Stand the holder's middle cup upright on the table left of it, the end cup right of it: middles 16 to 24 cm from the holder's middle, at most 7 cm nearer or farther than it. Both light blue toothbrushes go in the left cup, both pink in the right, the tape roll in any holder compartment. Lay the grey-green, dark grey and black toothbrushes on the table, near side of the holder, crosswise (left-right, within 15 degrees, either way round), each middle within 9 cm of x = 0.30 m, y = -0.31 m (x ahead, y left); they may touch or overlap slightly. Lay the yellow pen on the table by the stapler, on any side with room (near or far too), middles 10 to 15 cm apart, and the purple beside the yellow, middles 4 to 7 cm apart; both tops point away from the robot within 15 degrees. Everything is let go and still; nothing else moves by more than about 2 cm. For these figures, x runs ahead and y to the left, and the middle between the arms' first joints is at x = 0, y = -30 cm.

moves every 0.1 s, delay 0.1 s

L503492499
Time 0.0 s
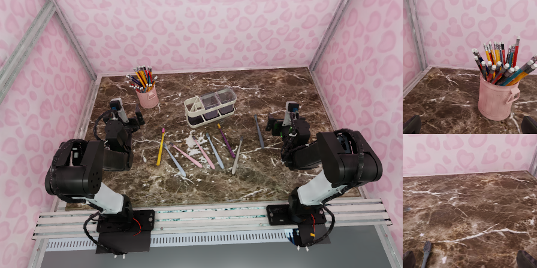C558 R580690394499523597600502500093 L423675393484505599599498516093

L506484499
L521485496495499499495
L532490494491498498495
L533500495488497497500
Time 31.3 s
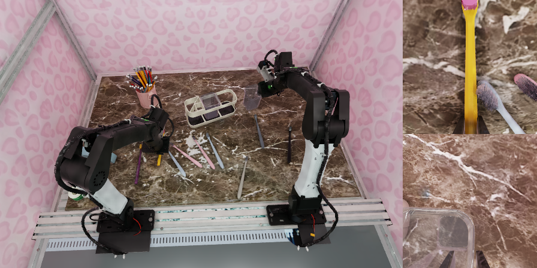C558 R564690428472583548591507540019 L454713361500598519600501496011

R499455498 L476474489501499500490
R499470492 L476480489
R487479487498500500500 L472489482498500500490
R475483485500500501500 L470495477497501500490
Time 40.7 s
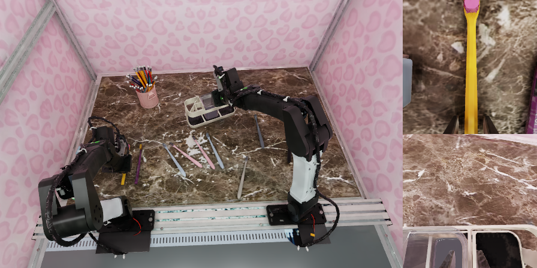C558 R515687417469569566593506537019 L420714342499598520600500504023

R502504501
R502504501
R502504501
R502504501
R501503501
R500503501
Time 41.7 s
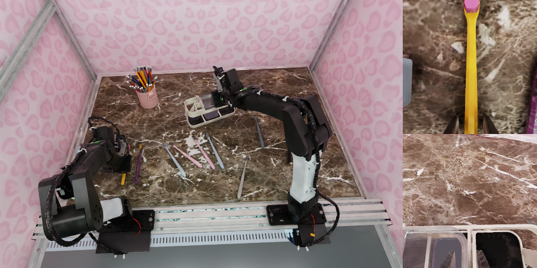C558 R515688417469569565593506537019 L420714342499598520600500504023

R500500500500500500480
R500500500500500500493
hold
hold
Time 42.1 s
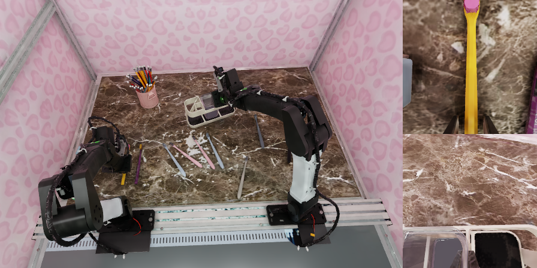C558 R515688417470569566593506537005 L420714342499598520600500504023

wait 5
R502488497498500499496
R503475494496500498496
R503458493496500498496
R503443495
R503431496
R504425495
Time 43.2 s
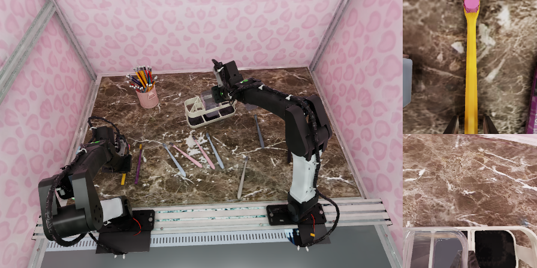C558 R515680417472573562593505537005 L420714342499598520600500504023

R502418497503500502496
R500415499506500503496
R489432493504500502496
R478454487
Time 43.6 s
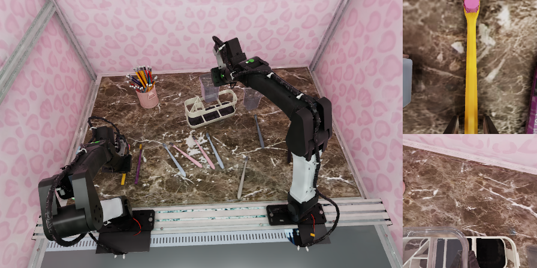C558 R514658419469569566593506537005 L420714342499598520600500504023

R466482481
R458502480496501498496
R459507481497502498496
R473501488499504499496
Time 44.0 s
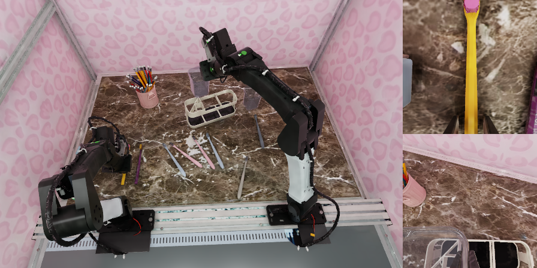C558 R500653413468570564591506540005 L420714342499598520600500504023

R475493490501505500496
R473488491502505501496
R465489489503504502496
R471493489502503501496
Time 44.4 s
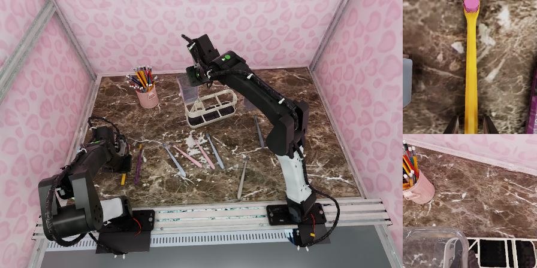C558 R491653411469570564592505539005 L420714342499598520600500504023

R474504488501503500496
R476509491501504500496
R472513491502505501496
R476507493503504501496
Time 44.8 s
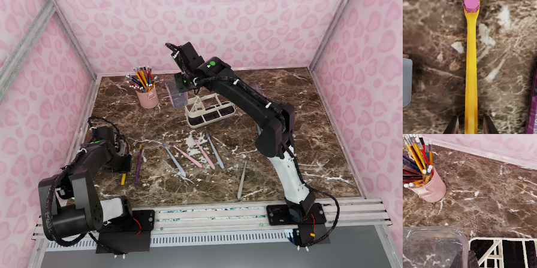C558 R481658406469571563592504540005 L420714342499598520600500504023

R478510495503503502496
R481512498504504504496
R481519500505504504496
R485518499504503503496
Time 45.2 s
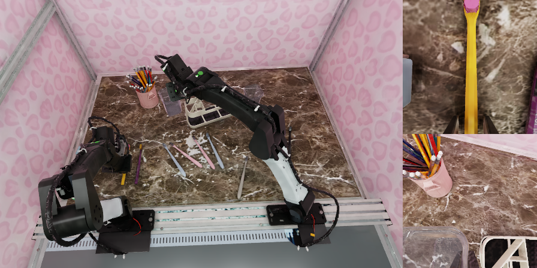C558 R475666403471572563592504539005 L420714342499598520600500504023

R486518499505503504496
R487519502506503505496
R489522502505503504496
R489511502506503505496
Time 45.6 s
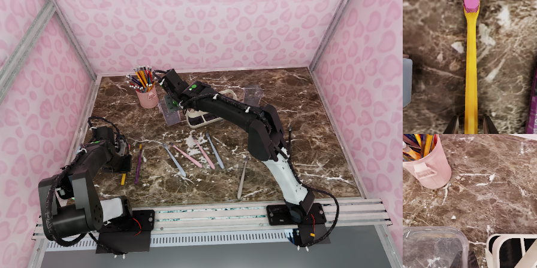C558 R472680402472574562592502539005 L420714342499598520600500504023

R489503504507502506496
R491504504506502505496
R494506503505502504496
R494502503505502504496
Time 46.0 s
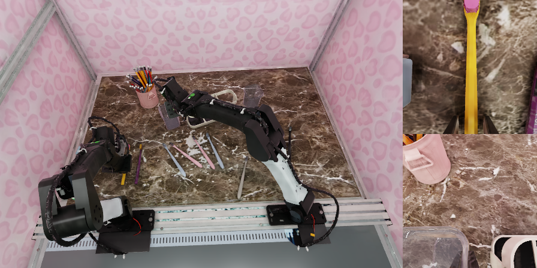C558 R471687402471572563592503538005 L420714342499598520600500504023

R494501503504502504496
R495499503504502503496
R495499502504502503496
R496502501503502502496
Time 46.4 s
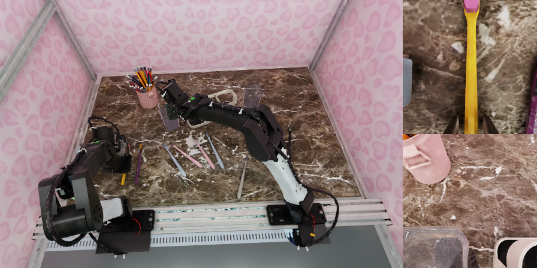C558 R470689402470571564592504538005 L420714342499598520600500504023

R497504501503502501496
R496502501503502502496
R496500501503502502496
R497498501502502501496
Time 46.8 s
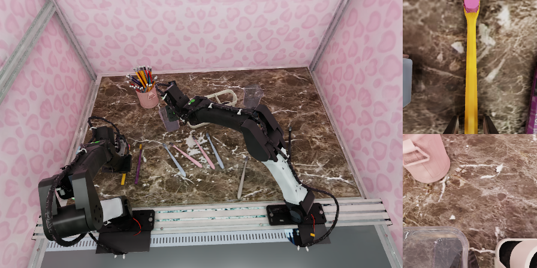C558 R470692402470570565592505538005 L420714342499598520600500504023

R497496501502502501496
R497496500
R497496500
R497496500
R497496500
R497496500
R497496501
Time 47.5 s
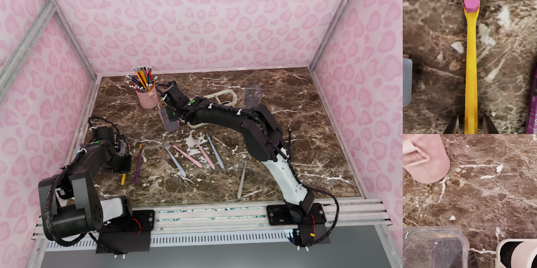C558 R470692402470570565593505538005 L420714342499598520600500504023

R498496501
R498496501
R499496501
R499496501
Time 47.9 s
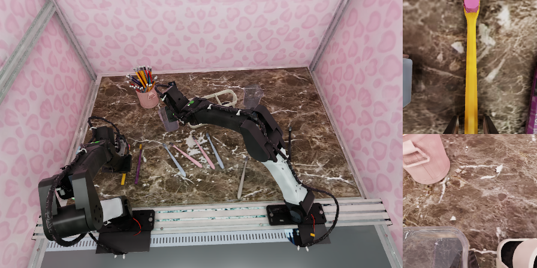C558 R470692402471569566593504537005 L420714342499598520600500504023

R499496501
R499496501
R499496501
R498496501
R498497501
R498497501
R499497501
R499497501
R499497501
R499497501
R499497501
R499497501
R499497501501500501516
R499497501501500501516
R499479501501500501513
R500462500
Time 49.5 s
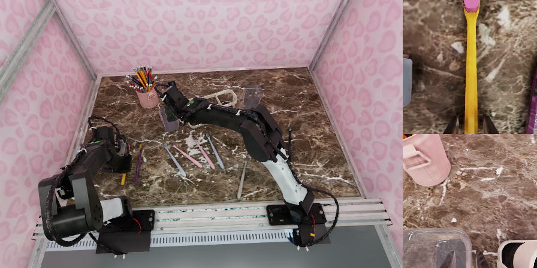C558 R469691402470568567593505536019 L420714342499598520600500504023

R501454497
R504457493
R510481474494495493500
R514496459491491490500
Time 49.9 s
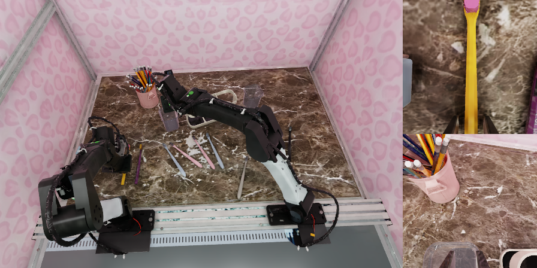C558 R467678404468565569593507537019 L420714342499598520600500504023

R514500460492491491500
R513501456491488492506
R512501456492486493506
R513505452491485492500
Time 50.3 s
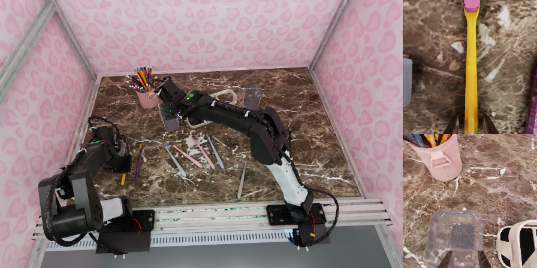C558 R470680392469573561590502544024 L420714342499598520600500504023

R512509450490483492505
R510512450490483492505
R510514451490483492500
R510521455490483492500
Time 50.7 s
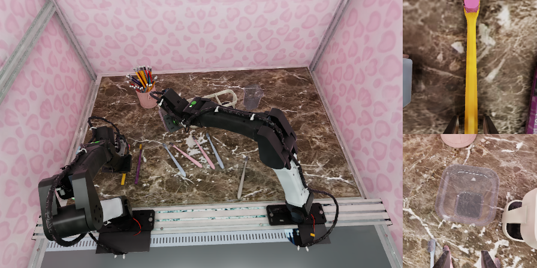C558 R472685381468579551584499554028 L420714342499598520600500504023

R510524460490483493500
R510524466490484493500
R508516474492486496500
R505511481494488497500
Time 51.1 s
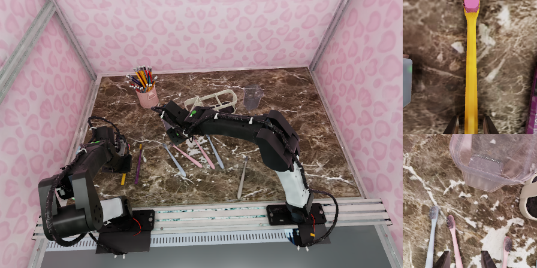C558 R474694371469586540576497565029 L420714342499598520600500504023

R504512484495489498500
R504512486495490498500
R504513488495491497500
R505513489495492497500
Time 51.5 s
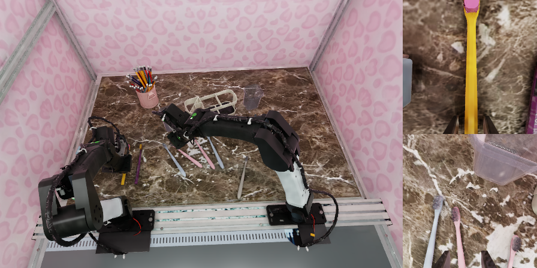C558 R474698368467588535571498571029 L420714342499598520600500504023

R506515490495493497500
R506518490494493496500
R508521490494494496500
R508522491494494495500
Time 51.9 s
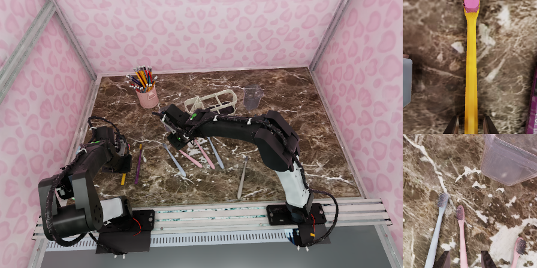C558 R473699367466588532567499574029 L420714342499598520600500504023

R509520492494495495500
R509516493495496496500
R509513493495497497500
R509511494496497497500
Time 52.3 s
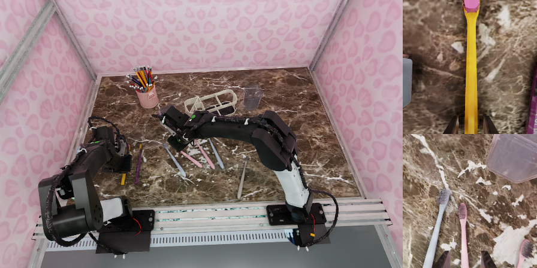C558 R473701366467589531566499575029 L420714342499598520600500504023

R509511494496497497500
R510511494496497497500
R510511494496498497500
R510511494495498497500
R510510494496498497500
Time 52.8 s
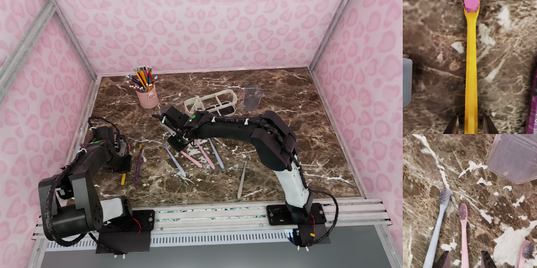C558 R473701366466589530565499576029 L420714342499598520600500504023

R510510494496498497500
R509510494496498497500
R510510494496498497500
R510510494496498497500
R510510494496498497500
R510510494496498497500
R510510494496498497500
R508508495496498497500
R505503496497498498500
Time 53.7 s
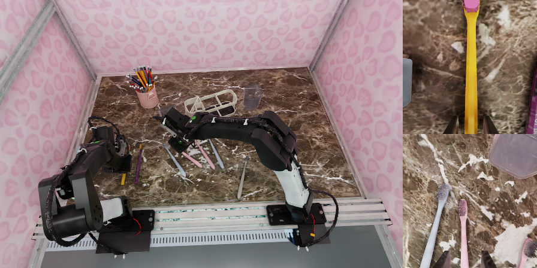C558 R474703365467590529565499576029 L420714342499598520600500504023

R504501498
R503501498
R503500499
R502500499
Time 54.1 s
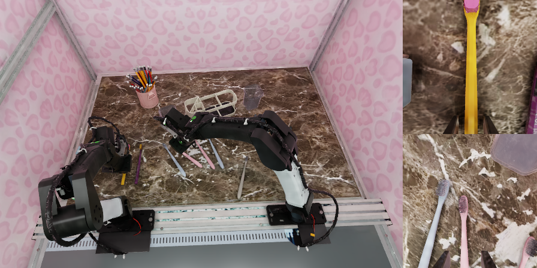C558 R475703365468591527564499577029 L420714342499598520600500504023

R502500498
R503500499
R502500499
R503500499
R501503499499501499505
R500505499499501499505
R499506499
R500509500
R500511501
